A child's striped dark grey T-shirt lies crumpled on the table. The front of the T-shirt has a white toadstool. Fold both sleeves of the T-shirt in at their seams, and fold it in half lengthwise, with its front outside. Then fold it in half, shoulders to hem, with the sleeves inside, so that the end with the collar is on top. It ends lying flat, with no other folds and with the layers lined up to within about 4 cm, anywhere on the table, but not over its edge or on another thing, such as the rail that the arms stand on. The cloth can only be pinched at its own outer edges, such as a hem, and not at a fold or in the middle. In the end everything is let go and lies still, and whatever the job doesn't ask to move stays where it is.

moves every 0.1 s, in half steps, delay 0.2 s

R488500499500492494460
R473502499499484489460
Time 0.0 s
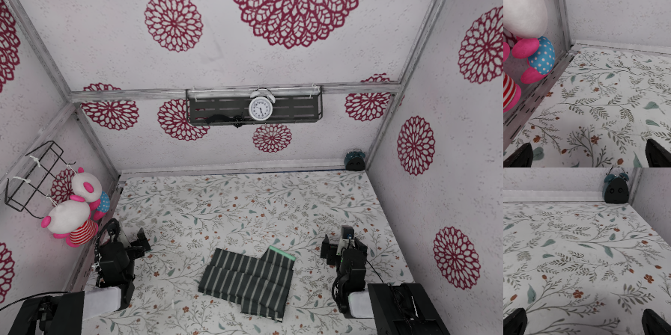C547 R573703358516530594599495485083 L389696362467532589594501535092

R455502497497472481466
R439502497497464472487
R425500495498456468493
R421500494498454467500
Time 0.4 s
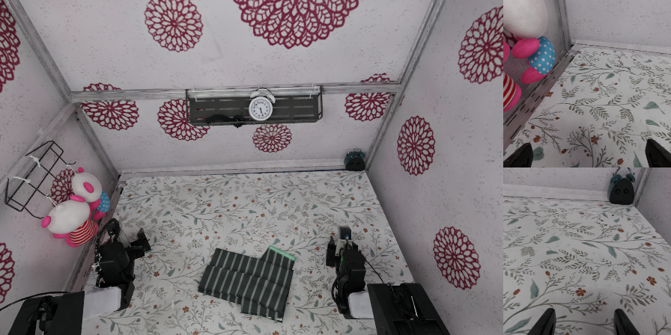C547 R569704358510531595599488493041 L389696362467532589594501535092

R423498495498454467500
R423498495498452467500
R423494495498452467500
R422492497499452465500
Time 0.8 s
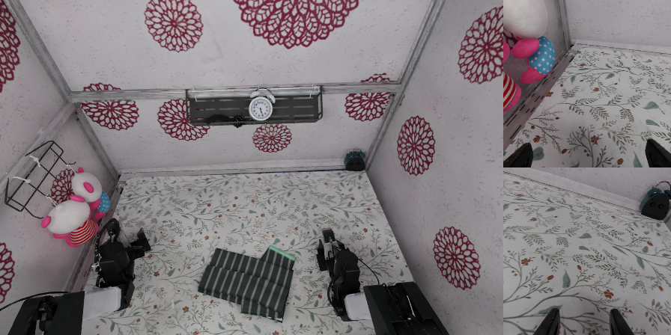C547 R559705358494534594595473516041 L389696362467532589594501535092

R419488500501450465500
R421486503501450465500
R421488501500452467500
R420490498500452467500
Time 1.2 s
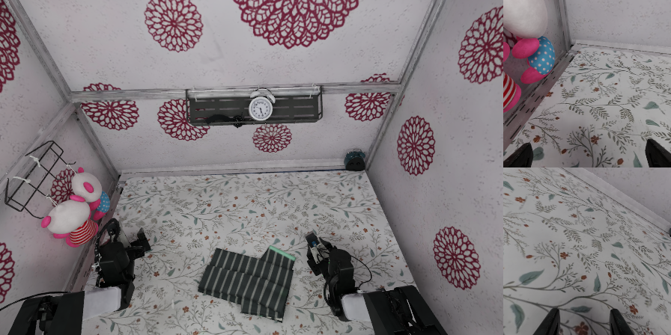C547 R547705358477540589581457540041 L389696362467532589594501535092

R420490496498452467500
R422490497498452467500
R425488495498452467500
R425490493498450467500
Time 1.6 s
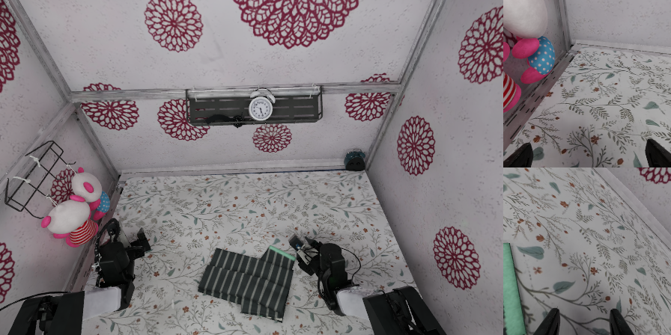C547 R537705358466546582564448556041 L389696362467532589594501535092

R424494491496450468500
R424494489496450468500
R422498488496452468500
R425506485494452466500
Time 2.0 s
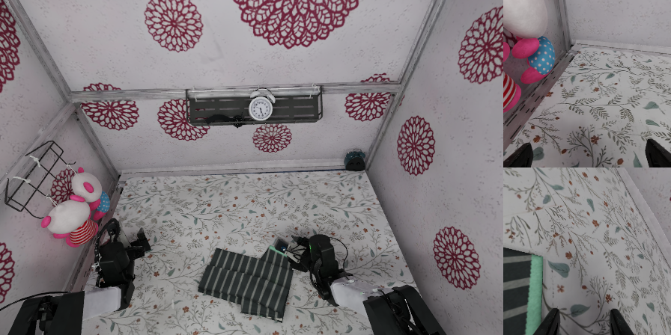C547 R526703358455553573541440569041 L389696362467532589594501535092

R428512484490452465500
R430512484490452465500
R430510484490452465500
R431510480490452465500
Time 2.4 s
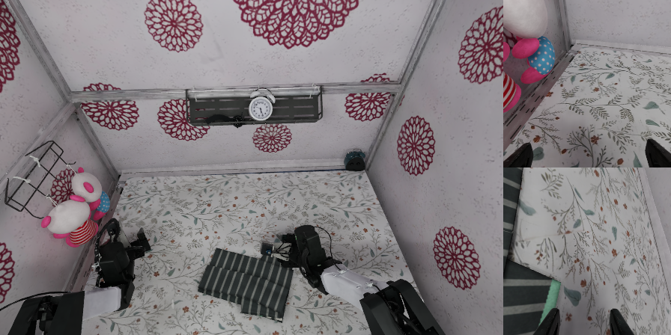C547 R514703359450562561514436576041 L389696362467532589594501535092

R431512478490452465500
R434512477490452465500
R436514477489452464500
R438516476489452464500
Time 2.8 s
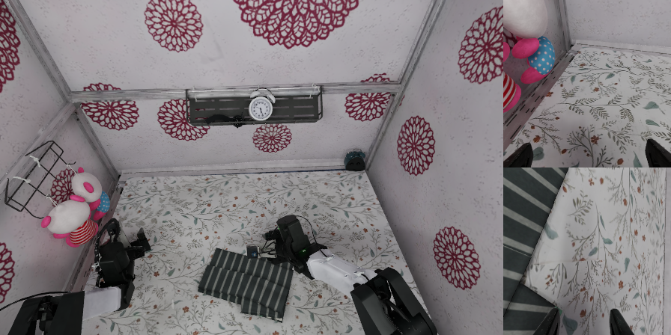C547 R502702358449571548486438577041 L389696362467532589594501535092

R440518475489452464500
R441520473489452464500
R441522473489452462500
R443522473489454462500
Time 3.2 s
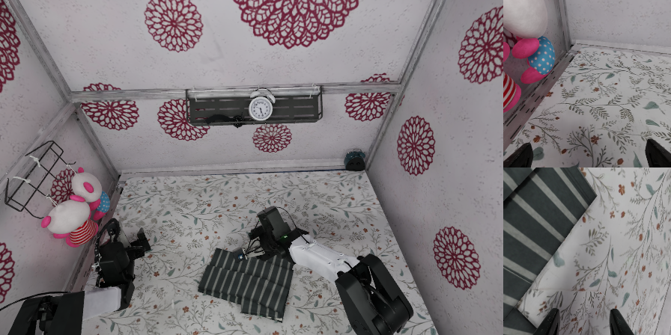C547 R491703358451580534459444572041 L389696362467532589594501535092

R447524472490454460500
R452524471488454460500
R454524472488454458500
R458526471488454458500
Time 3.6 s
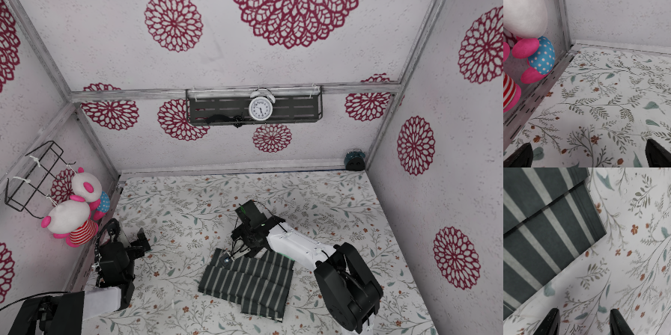C547 R477705358459589521433455559041 L389696362467532589594501535092

R481524470490468466500
R488524468488470468500
R491522469488472468500
R481516479491472471500
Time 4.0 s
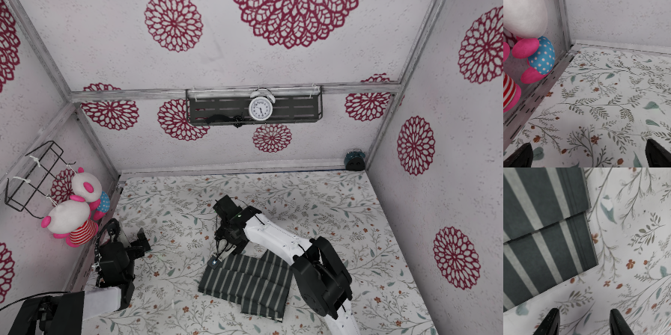C547 R470707356467594513420465549041 L389696362467532589594501535092

R490516473492478475500
R498518468489482477500
R503516474489484477500
R497514481491484479500
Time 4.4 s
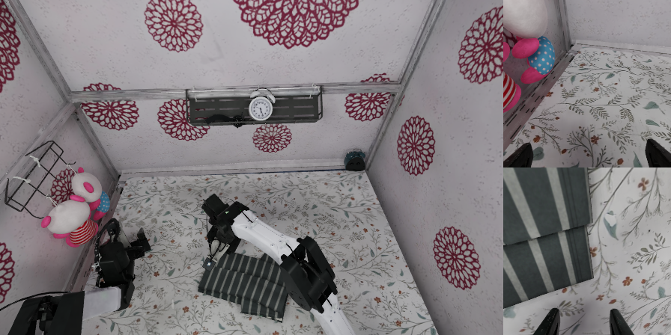C547 R465707355474596509412473540041 L389696362467532589594501535092

R498516477491484479500
R503518474490486481500
R501516473490486481500
R500516475490486481500
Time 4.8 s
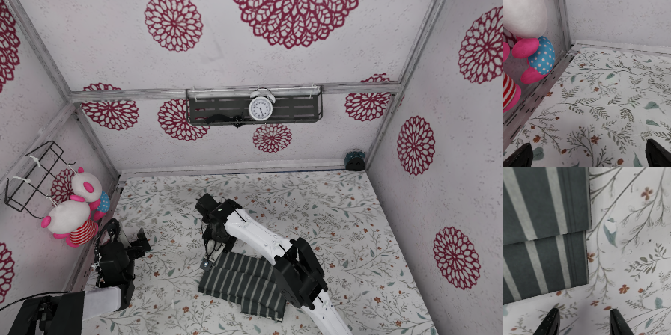C547 R462708356479597507408478533041 L389696362467532589594501535092

R502514478492488483500
R510516476491492485500
R517514473491496487500
R514512479492496490500
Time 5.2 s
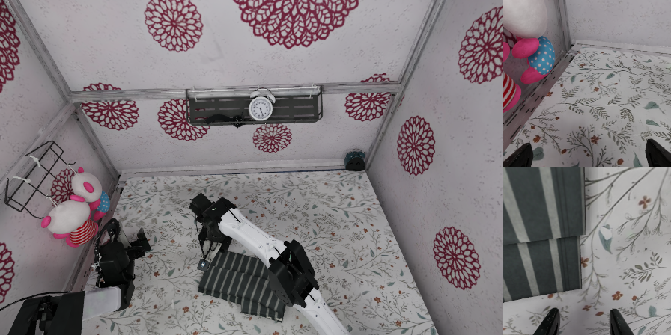C547 R460708355482598506407481530041 L389696362467532589594501535092

R511512480492496490500
R511512480492496490500
R508510484494498492500
R505508489497498495500
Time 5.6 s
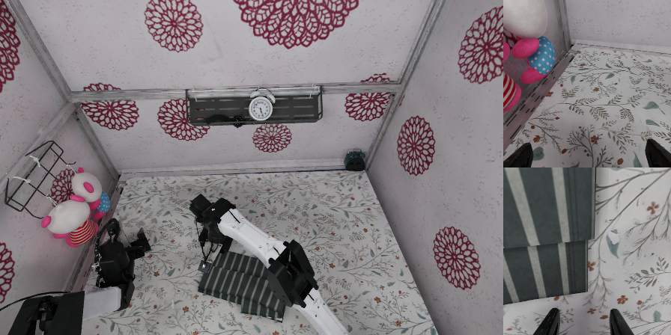C547 R461709354484599504406484529041 L389696362467532589594501535092

R503504495
hold
hold
hold
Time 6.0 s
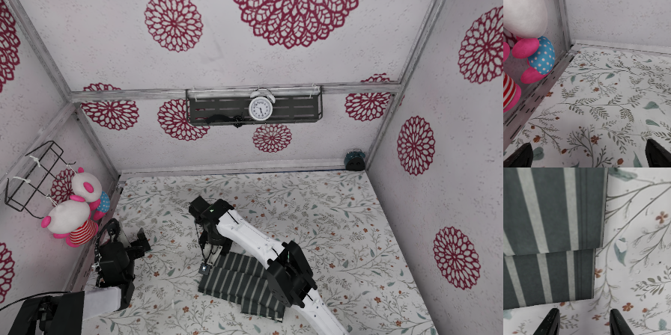C547 R462710353486599503405486528041 L389696362467532589594501535092

hold
hold
R498496501
R497494503
R497494503
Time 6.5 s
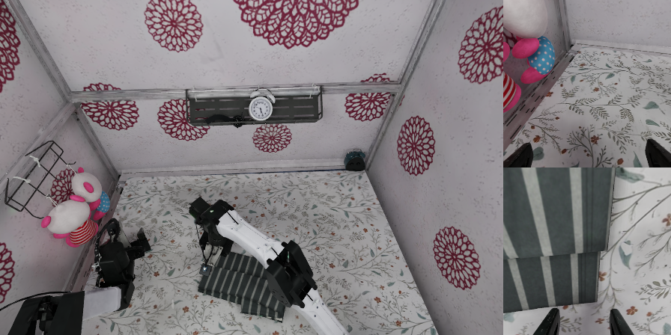C547 R462711352487599502405487529041 L389696362467532589594501535092

R493500502
R491504502
R490510499
R488514497
R487520495
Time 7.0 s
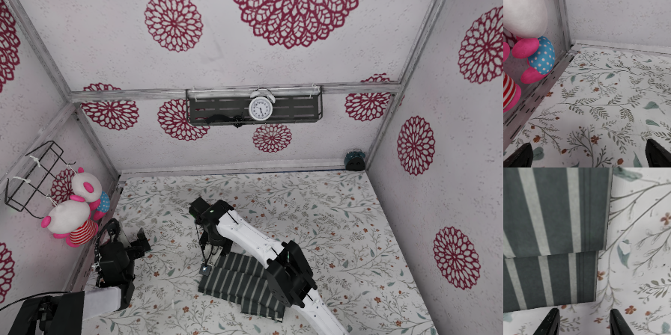C547 R462711353486599503405486528041 L389696362467532589594501535092

R487522495
R489526495
R491530494
R495534497
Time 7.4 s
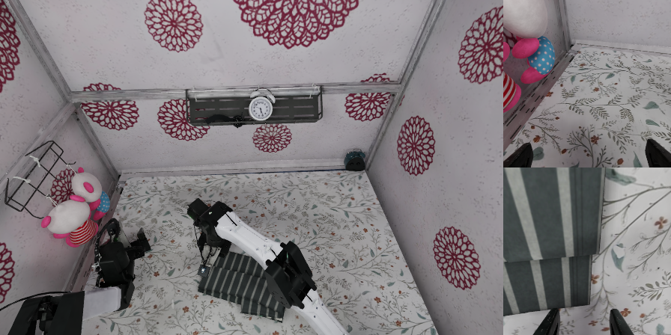C547 R460711352485599504405485527041 L389696362467532589594501535092

R497536497
R499538498
R498538500
R498536500
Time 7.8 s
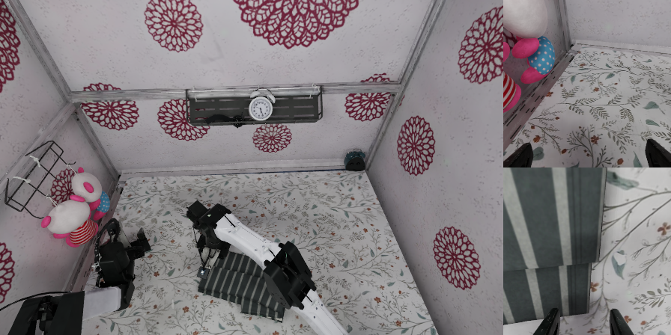C547 R459714352485599503405485527041 L389696362467532589594501535092

R496530501
R496532499
R496532499
R496532499
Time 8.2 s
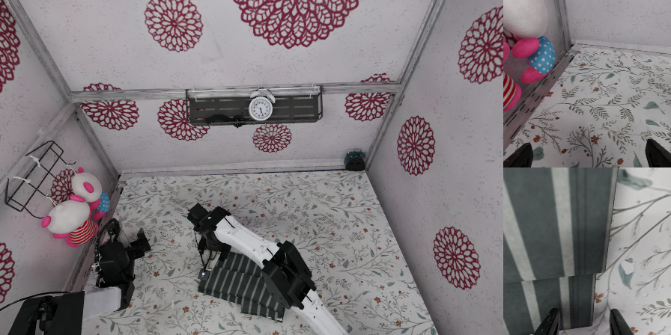C547 R460718352486599503405485527041 L389696362467532589594501535092

R496534499
R500500500500500500500
hold
hold
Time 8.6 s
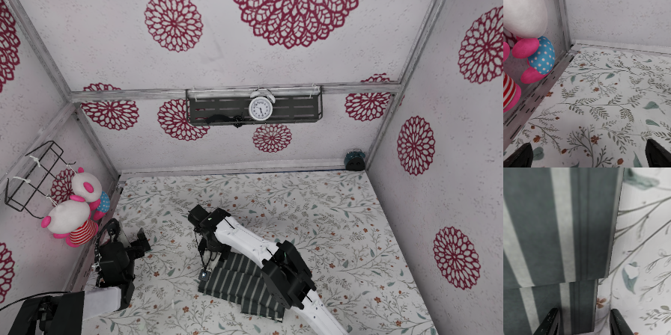C547 R460718352486599503405485527041 L389696362467532589594501535092

hold
R500502500
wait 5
R500506500500500500460
R500508500500500500460
R491506502501500504482
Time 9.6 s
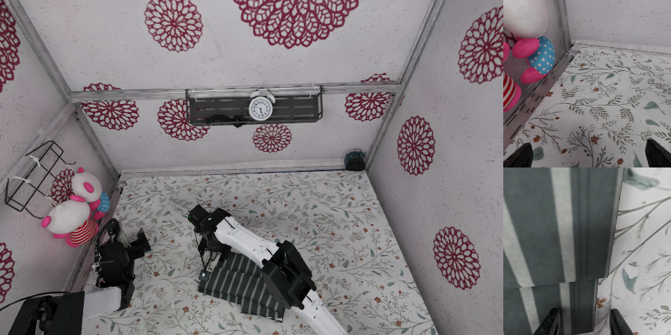C547 R460718351487599503405487527015 L389696362467532589594501535092

R496508499500500502490
R499508498498500501490
R499508498498500500490
R499508496
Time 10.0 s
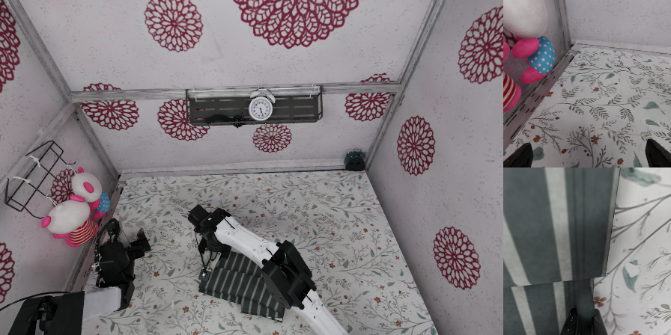C547 R460718352486599504405485527011 L389696362467532589594501535092

R499508498
R499508498
R499508498
R499504498
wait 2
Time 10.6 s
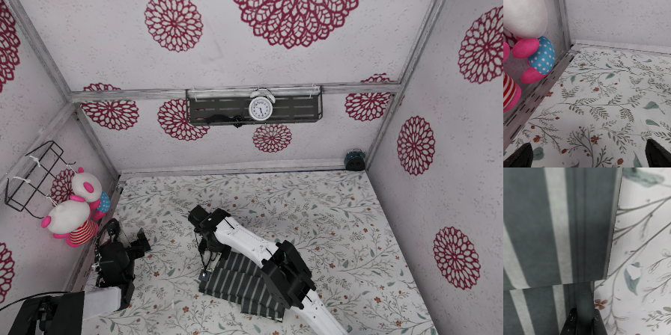C547 R460719352486599503405486527011 L389696362467532589594501535092

R509478498503508505490 L500500500500500500482
R521452497508516508490 L500500500500500500482
R532426496511524513490 L500500500500500500490
R537400501514528516490
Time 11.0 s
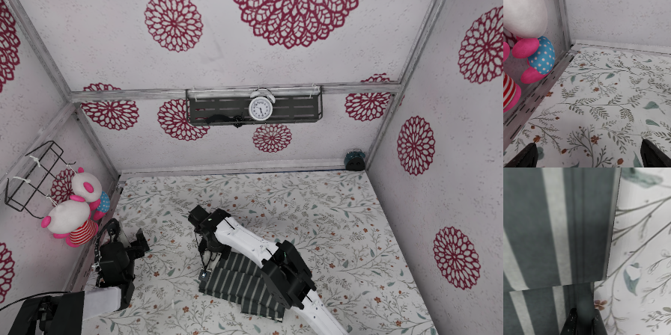C547 R461719351485599504406484530011 L389696362467532589594501535075

R534374511522532520490
R530360518527534523490
R536358522527536523490
R540366522525536523490
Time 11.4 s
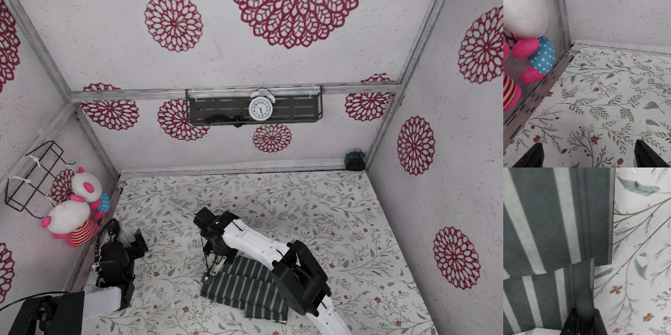C547 R466709348482598509410480539011 L389696362467532589594501535075

R542372523526536521490 L512490493501504504500
R544374522526536521490 L522480485504508509500
R545374520528534521490 L530468479505510514500
R551364519536534522490 L551438470510518525500
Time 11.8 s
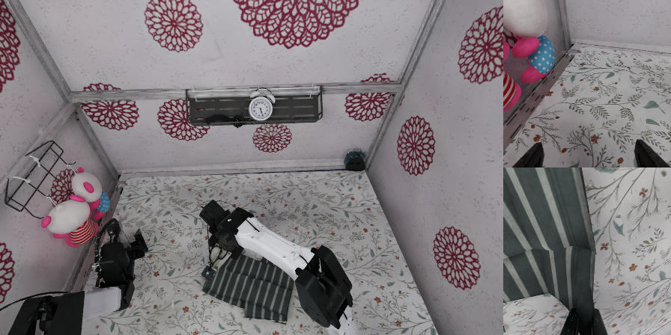C547 R472695348477595520419470550011 L390696361467533589594502534075

R559354519544536523490 L566418459514524535500
R563342520551538525490 L577410449514528541500
R563334520555538526490 L578412446514528543500
R562332522557538527490 L576420445511526544500
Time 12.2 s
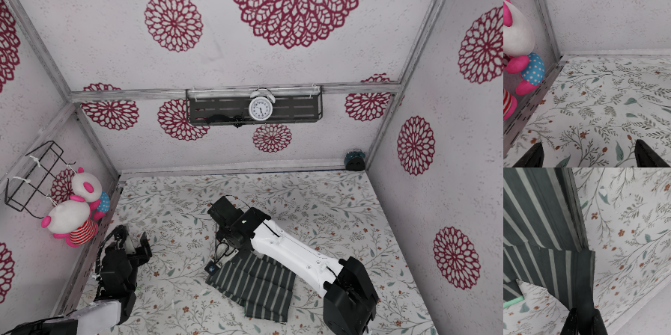C547 R480680348475590536428458555011 L401686355476522594597512522075

R564334523558538525490 L574430445507524545500
R566336517558538525490 L572438444505524547500
R567336513558538525490 L570442444502522548500
R569332511558536525490 L570444444502522550500
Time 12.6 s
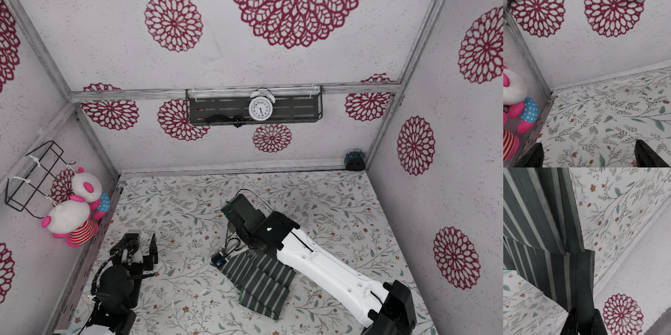C547 R489660349475577559441440554011 L415670346490507599595529507075

R553366511546528520490 L544464464499512537500
R555364512546528520490 L544454466503512538500
R560348509550528515490 L549440463505514538500
R549364508544522515490 L538446471505512530500
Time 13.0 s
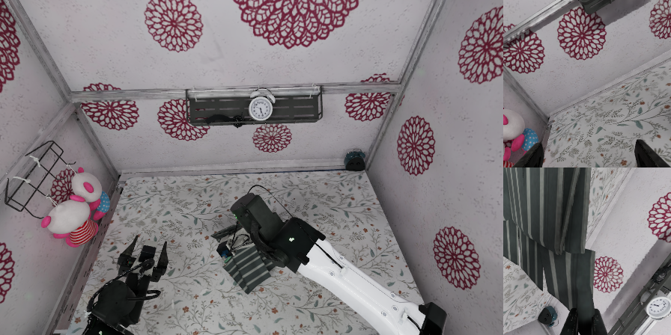C547 R496645349480564574449428548011 L426664338502504600588547497075

R559332503550522515490 L542428463511514530500
R551360501542516513490 L518452480509504521500
R560338499547518510490 L542442465510512527500
R571322495551520509490 L555428456511516532500
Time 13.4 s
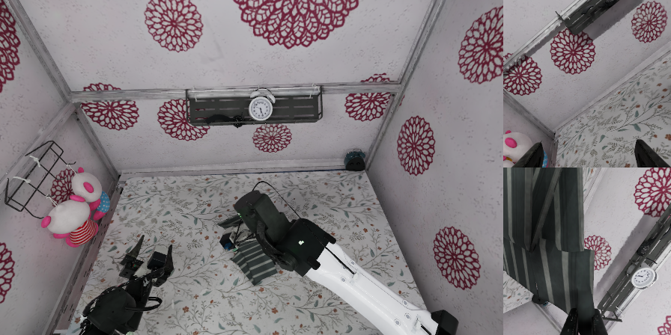C547 R501634350485553583453422541011 L435657333513501599579560489075

R561342495545518509490 L542430463510512525500
R572332492549520508490 L541422461514512526500
R560370491539516508490 L512450478510502519500
R568346491545518509490 L534440465510510525500
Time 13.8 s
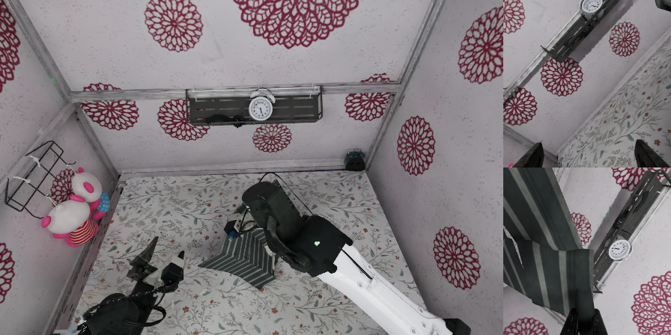C547 R506618350491540591452418531011 L446649326524500597568572483075

R561366489538516512490 L520448476510506517500
R567350486544518513490 L528438470512508519500
R572346485544518513490 L532440471511510521500
R566368486540516512490 L522452479508506517500
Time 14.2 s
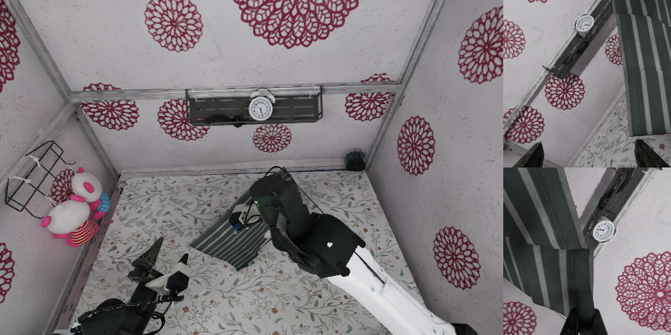C547 R509609350494531595451417524011 L451643322531499595560578482075

R564374483537516516490 L517456482507504512500
R564388485533516515490 L508464485505502512500
R557402486529514516490 L503468488504500507500
R553410485527514517490 L500470492
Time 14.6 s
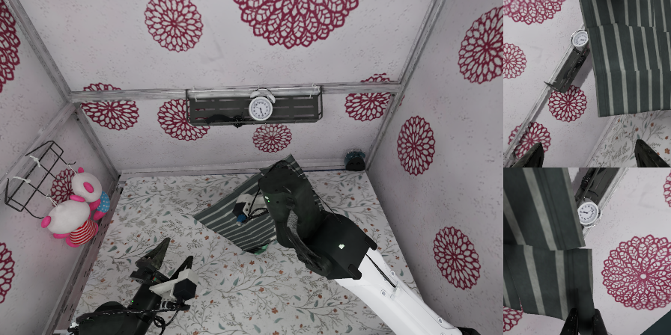C547 R511600350496523597449416518011 L456639319536500593551584481075

R548422483522512518490 L493476496
R546426483520510518490 L492478498
R544428482520510518490 L492476498
R543434484520510518490 L492476498
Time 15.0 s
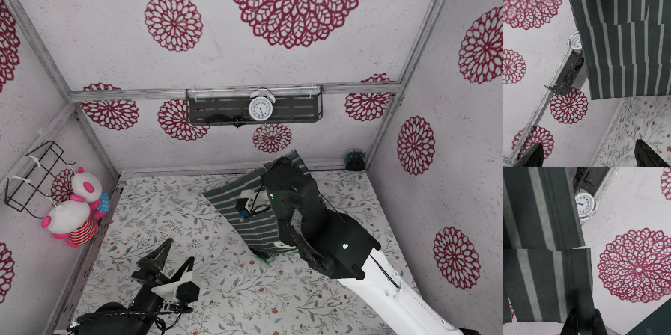C547 R513597350498520598449415516011 L456639318536500593549585481075

R539442485518508517490 L494478499
R530452487515506514490 L494486499
R517470492508504508490 L496492499
R502490500
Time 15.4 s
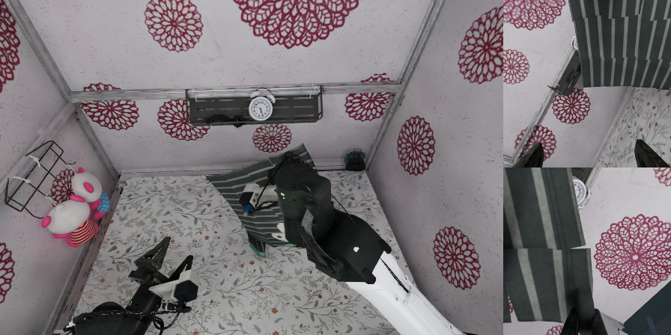C547 R518590348501512599455411511011 L456636318536499593550585482075

R493506504
R488514507
R488516507
R488514507
